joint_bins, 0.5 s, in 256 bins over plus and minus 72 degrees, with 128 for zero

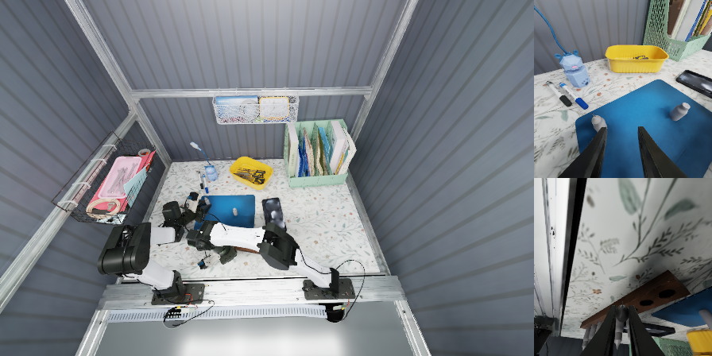R joints 74 135 119 -83 9 -45, 139 93 55, 8 -21 -98, 87 49 -3, 15. L joints 5 91 24 40 35 17, 375 240 83, 79 -50 -36, -54 -84 1, 41. Camera -130 -60 892, 63 -1 -77, -3 -100 -1

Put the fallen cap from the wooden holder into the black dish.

128 128 128 128 128 128 25 128 128 128 128 128 128 113
